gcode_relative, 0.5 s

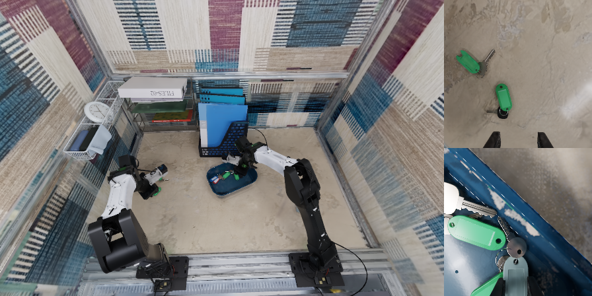R 427 -21 25, 13 31 -94, 92 -40 0, 20. L 297 371 112, 32 -16 -93, -73 -67 -13, 34. Camera -96 68 892, 62 -1 -78, -3 -100 -1

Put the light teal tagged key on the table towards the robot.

T1 G91 G1 X-0.8 Y-0.6 Z86.1 A4.8 B-8.2 C-0.4 S0.0
T2 G91 G1 X1.1 Y0.4 Z0.3 A0.1 B-0.3 C0.0 S34.4
